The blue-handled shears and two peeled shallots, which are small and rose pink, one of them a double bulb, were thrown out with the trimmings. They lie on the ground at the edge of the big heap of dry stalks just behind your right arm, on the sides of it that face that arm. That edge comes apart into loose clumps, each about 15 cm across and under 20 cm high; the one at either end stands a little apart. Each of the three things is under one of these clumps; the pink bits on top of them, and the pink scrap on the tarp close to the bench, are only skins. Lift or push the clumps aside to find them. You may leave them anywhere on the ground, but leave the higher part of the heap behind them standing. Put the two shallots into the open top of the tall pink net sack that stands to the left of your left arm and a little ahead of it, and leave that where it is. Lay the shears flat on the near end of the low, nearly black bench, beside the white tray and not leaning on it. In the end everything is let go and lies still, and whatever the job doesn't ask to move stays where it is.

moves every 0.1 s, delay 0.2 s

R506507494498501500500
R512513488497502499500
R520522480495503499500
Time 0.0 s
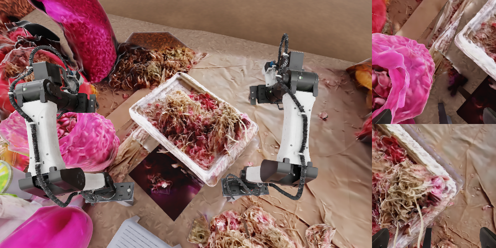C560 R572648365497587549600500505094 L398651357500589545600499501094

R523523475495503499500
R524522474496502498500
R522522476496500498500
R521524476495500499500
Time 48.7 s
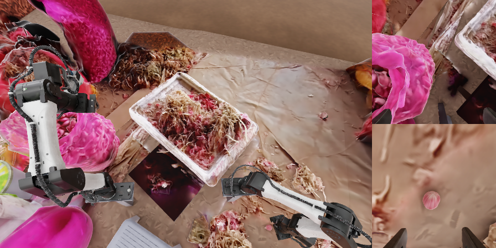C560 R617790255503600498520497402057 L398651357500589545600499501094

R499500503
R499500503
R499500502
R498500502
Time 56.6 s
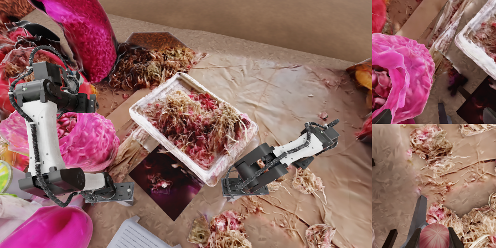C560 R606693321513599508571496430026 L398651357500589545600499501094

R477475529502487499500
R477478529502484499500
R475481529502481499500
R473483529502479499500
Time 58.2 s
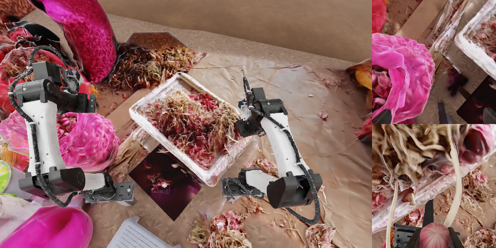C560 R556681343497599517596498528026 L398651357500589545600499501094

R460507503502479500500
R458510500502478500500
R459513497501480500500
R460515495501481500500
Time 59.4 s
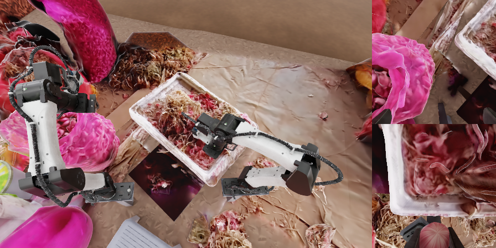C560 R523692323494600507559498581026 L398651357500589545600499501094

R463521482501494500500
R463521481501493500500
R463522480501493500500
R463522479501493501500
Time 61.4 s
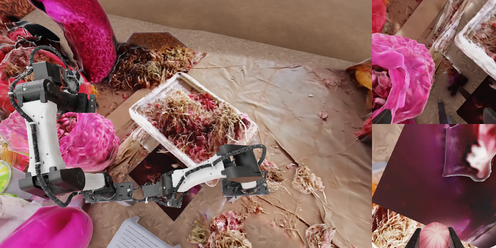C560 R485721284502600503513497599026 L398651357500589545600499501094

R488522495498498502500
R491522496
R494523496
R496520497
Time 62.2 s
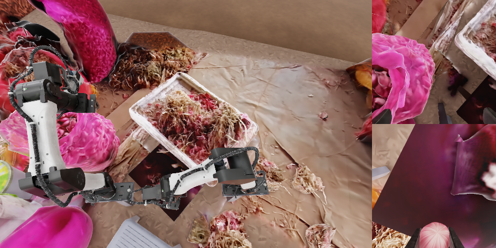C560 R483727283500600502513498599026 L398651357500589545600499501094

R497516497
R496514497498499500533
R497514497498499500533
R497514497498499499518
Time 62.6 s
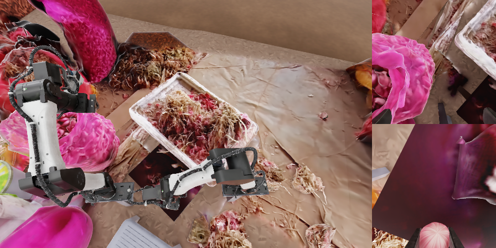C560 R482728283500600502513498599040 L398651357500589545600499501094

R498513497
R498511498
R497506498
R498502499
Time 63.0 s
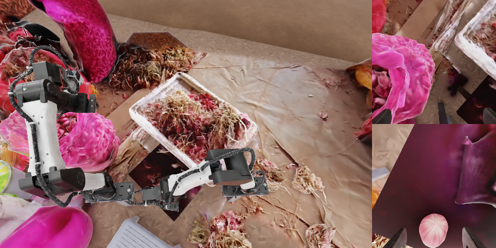C560 R482731282501600501512499599058 L398651357500589545600499501094

hold
hold
hold
hold
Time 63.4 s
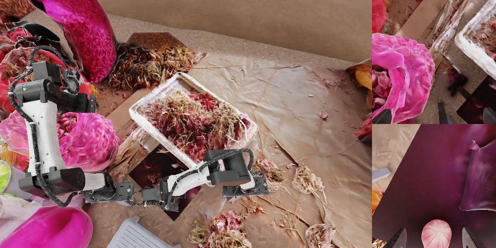C560 R482731282500600500512500599058 L398651357500589545600499501094

R503490502
R506479505
R512467510
R516455514501501501500
R518448519501503502500
R525452525501508501500
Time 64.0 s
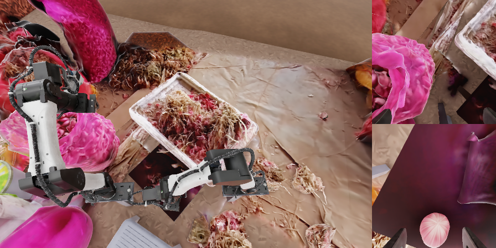C560 R483729283501600500511500599058 L398651357500589545600499501094

R532462529502512499500
R535470529502513498500
R535473530502514499500
R535474532503516500500
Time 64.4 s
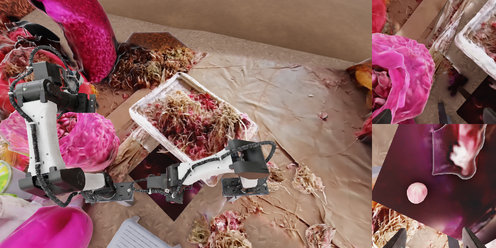C560 R489715290498600500519501598058 L398651357500589545600499501094

R535474534503517501500
R536475535503517501500
R536476536504517501500
R536476535504517501500
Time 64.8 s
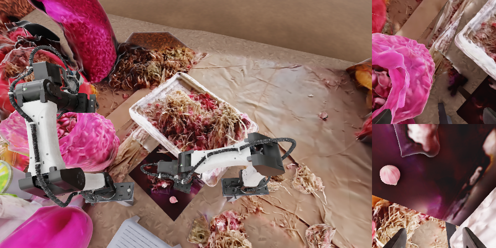C560 R496710299496600500531501595058 L398651357500589545600499501094

R537476535504517500500
R537477535504516500500
R538478534505516500500
R539479533505514499500
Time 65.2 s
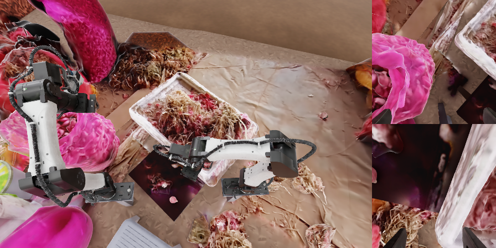C560 R505703311493600502550502586058 L398651357500589545600499501094

R539479532504514499500
R539479532504513499500
R538478531504513499500
R537476529504513500500
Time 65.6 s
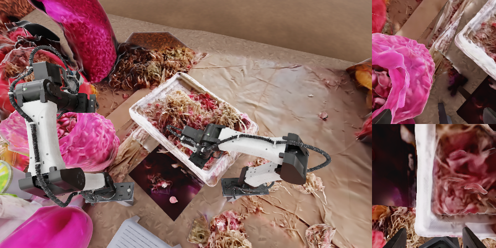C560 R514698321492600505563502578058 L398651357500589545600499501094

R536474529505513501500
R535472529505513502500
R536472527506513502500
R537473524505516502500
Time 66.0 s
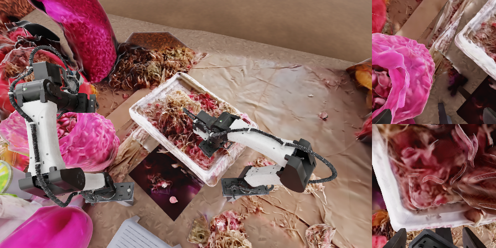C560 R524695331493600507576501565058 L398651357500589545600499501094

R539475521505518502500
R539476517504521502500
R538478514504522502500
R537479511504523501500
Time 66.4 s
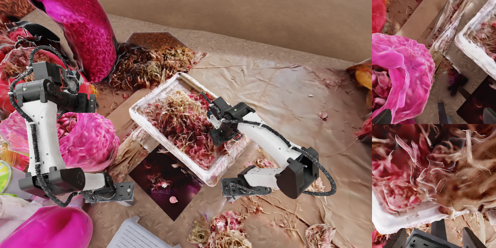C560 R538689341494599511589500545058 L398651357500589545600499501094

R537481509504524501500
R538482506504526501500
R539483504505528502500
R539483502505528501500
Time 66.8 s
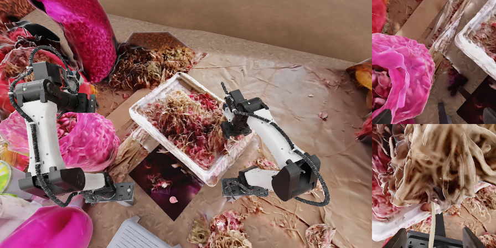C560 R548687345496599513597500525058 L398651357500589545600499501094

R538483501505528501500
R537485499504528501500
R537486498505528501500
R538487495505529501500
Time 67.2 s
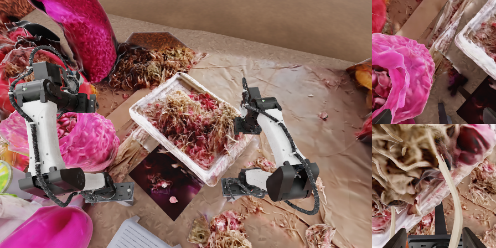C560 R562686347500599515600501493058 L398651357500589545600499501094

R539487494504528501500
R539488492504528500500
R539489490503528500500
R538490489503528500500
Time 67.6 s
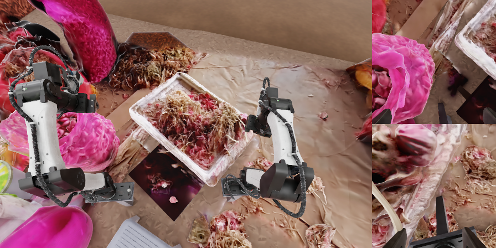C560 R576686346504599515593502463058 L398651357500589545600499501094

R539492488502528500500
R539494486502528500500
R540496485502528500500
R540497485503527499500
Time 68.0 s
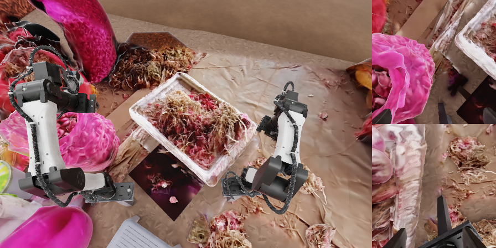C560 R589686342507599512578502438058 L398651357500589545600499501094

R540499485503527499500
R539502485503526499500
R540505485503525498500
R539508484503523498500 L509505495499506501500
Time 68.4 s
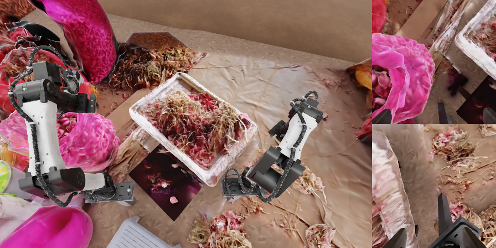C560 R601688335507599508557502418058 L398651357500589545600499501094

R538510482503521498500 L518509490498511503500
R537514480502519499500 L528515483497518504500
R535516480502518499500 L534516479498522506500
R534517480502517499500 L534516477499524507500
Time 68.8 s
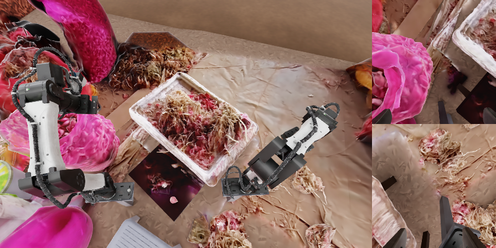C560 R613692328508600506536503407058 L403654356504590543600499493094

R534517479502516498500 L533517478499525507500
R534518479502516498500 L531518480499524508500
R534518478501515498500 L530518481499524508500
R534519478501515498500 L530518481500524508500
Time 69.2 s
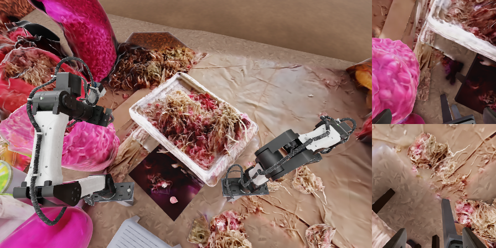C560 R623699321507600504517503402058 L416660348511592537594502467094

R535519477501515498500 L529518482501524508500
R535518477501516497500 L528518481501523508500
R536516477500516497500 L528518481501523508500
R538514476500517496500 L526519481501523508500
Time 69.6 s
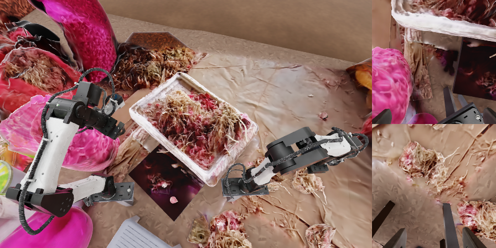C560 R631707314504600503504502400058 L426666341515594530583505445094

R541512475500518495500 L525520481501523507500
R542512473500519495500 L524520480501519506500
R540512472499519495500 L524520479501516505500
R539513471499519496500 L524520478502513504494
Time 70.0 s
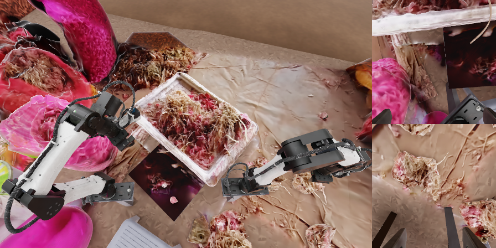C560 R640716305502600502486502401058 L438673333516596522562507422094

R537514470499519496500 L523520478502510503494
R536514468499518496500 L523520478502508502494
R535515467499518497500 L523520478501507501500
R534515466499516497507 L522521477501506501495
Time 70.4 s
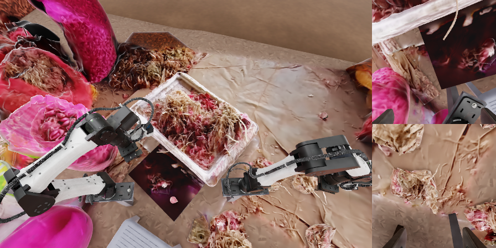C560 R649724297501600501469502405058 L447680323516597517545508411088

R533515466499515497507 L522522477501506501500
R530516465498514497509 L522523476501507501495
R529516465498514497506 L523524477500507502500
R528516463498514498508 L524525477500507502495
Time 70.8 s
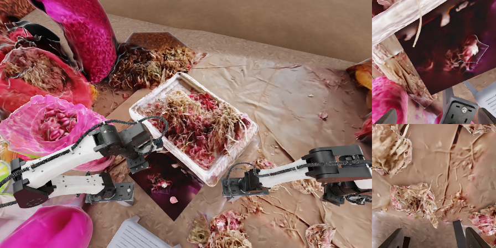C560 R657730288500600501457501410065 L453686315517598513534507406083

R527517462498514498506 L524525476500507502500
R526517461498514498508 L524525475500507502495
R524518461498513499506 L525525475500508502500
R523518460499513499508 L525526475500508501495
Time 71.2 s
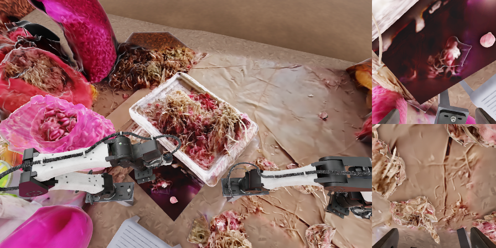C560 R664738278500600501447501415075 L461693305516598508521505402077

R521518460499513500505 L525527474500508501500
R517518460499514501507 L525526473499509501500
R514518463499513502506 L525525474499509501500
R506511475499510502500 L518519482499505500500
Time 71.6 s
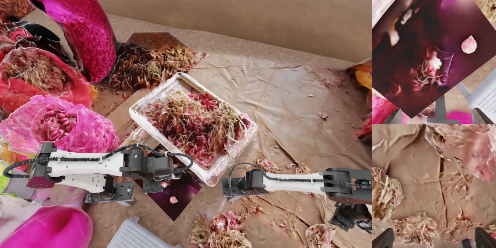C560 R672746266502600501438502422085 L469700296514599505508504400072

R503510478500509503505 L516516483499505500494
R503508480500509503505 L514514483499505500494
R507508478500509503500 L513516482498505501500
R502508480500508503500 L512513484498504501500
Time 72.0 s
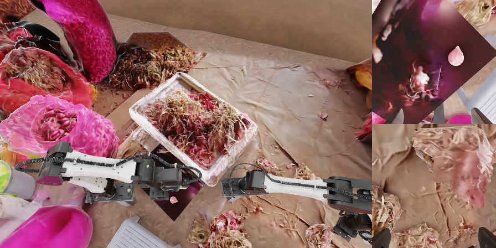C560 R677751258502600501431502427093 L475706289513599504498504400067

R497504487500507504500 L512510487498503500500
R494500493500505504500 L510507487498503500500
R495498495500504503500 L510506488498503500500
R496498495500504503500 L510504488498503500500
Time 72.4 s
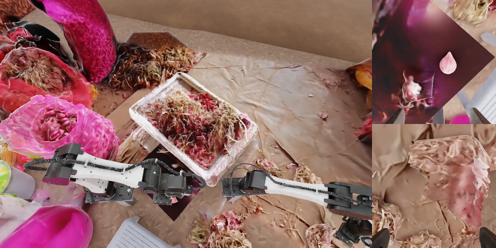C560 R679754254502600501428502430093 L477710286512599503494504400067

R497498495500504502500 L511504488497503500500
R497499495499504502500 L511502488497503499500
R496499495499503502500 L511502488497503499500
R496500496499502502500 L509501490498502499500
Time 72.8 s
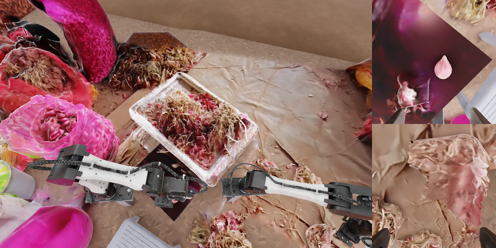C560 R679754254501600501427502431093 L479712284511599502491503400067

R497500496 L508500492
R498500497 L506499494
R499501498 L506498495
L505498495
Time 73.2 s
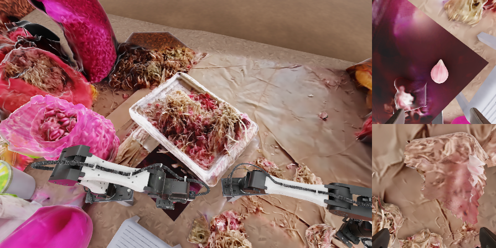C560 R678754253500600501426501433093 L480713283511599501490503401067

L504499495
L502500497
hold
hold
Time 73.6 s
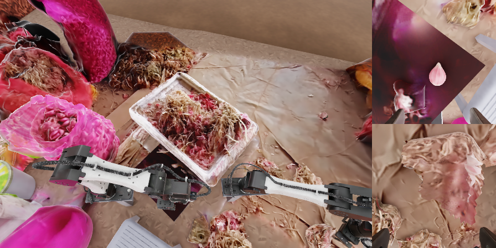C560 R677754253499600500426499433093 L481713282512599500489502401067

hold
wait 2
R495507495503498497500 L499511500500500503495
R490514490505496494500 L499522500501499507495
R482524485509493491500 L498535500502499511493
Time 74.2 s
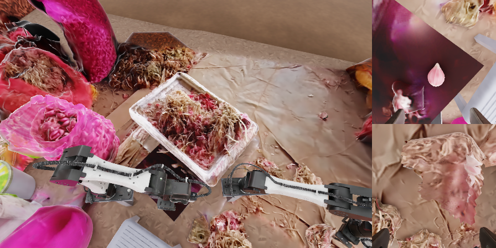C560 R677754252499600500426499433093 L481713282512599500489501401066

R480528482512491487500 L498541501502498513495
R491528485510491485500 L499539500501499508500
R501530491508490484500 L501534500
R510532503505491487500 L501526500
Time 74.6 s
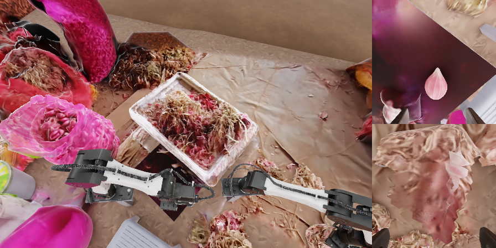C560 R668762246501600507427506432093 L480724282499600501490501401058

R511535512505492491500 L496523501
R510528515504494494500 L490518502
R511519513503496495500 L488513502
R512510509501496495500 L488509502501499503500
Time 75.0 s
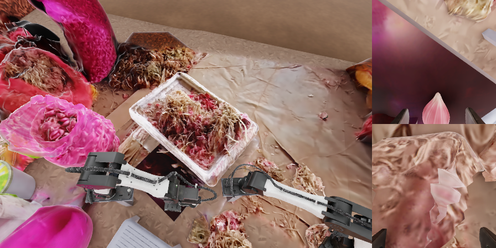C560 R667773243508599513430515430093 L483731281501600501490501401058

R509509509501496496500 L487508502501499503500
R505509509501497497495 L486508503501499504495
R504509509501497498495 L485508503501500505495
R503509509502497498492 L488506502501500504492
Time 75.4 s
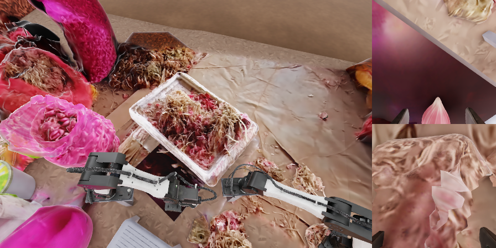C560 R669773243511599512431516429093 L484732281502600501490501400057

R502509508501497498492 L492504502501500503492
R501508507501497499492 L494502501501500502492
R499507506501498500492 L496501501500500501492
R497505505501499501492 L497500501500500501492
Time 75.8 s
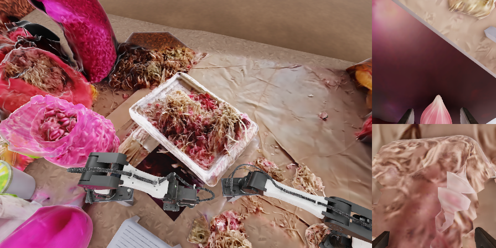C560 R670774244513598513432518429082 L482733282500600501491501400047

R496504503501499501492 L498500501500500501492
R496502502501500501492 L500499501500500500492
R495502501501500501492 L500499500500500500492
R495502501500500502492 L500499500500500500492
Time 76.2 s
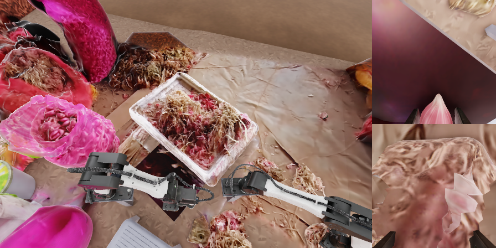C560 R671775246514598514434520427069 L481734282499600501491501400034

R495501500500501502492 L500499500500500500492
R495501499499501502492 L500499500500500500492
R495501498499501502492 L500499500500500500492
R496500499499501502492 L500499500500500500495
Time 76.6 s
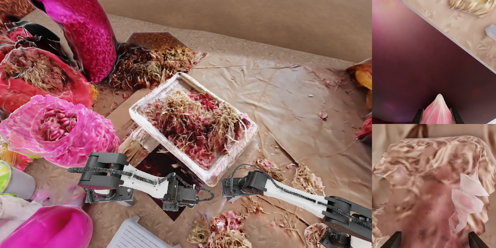C560 R671775246514598515435521427060 L481734282499600501491501400026

R496500499500501502492 L500499501500500500495
R496499499500501502492 L500499500500500500506
R497499499500500502495
R497499499499500502506
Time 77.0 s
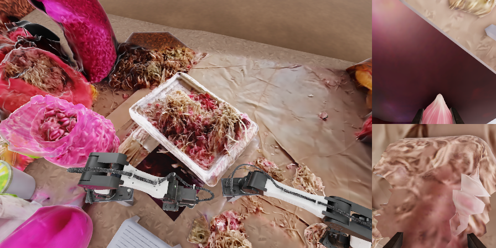C560 R671776247514598515435521427057 L481734282499600501491501400026

R497488499 L500488501500500498500
R497477499 L501477502500500495500
R497459499 L502456503499500490500
R498440499 L504438505498500485500
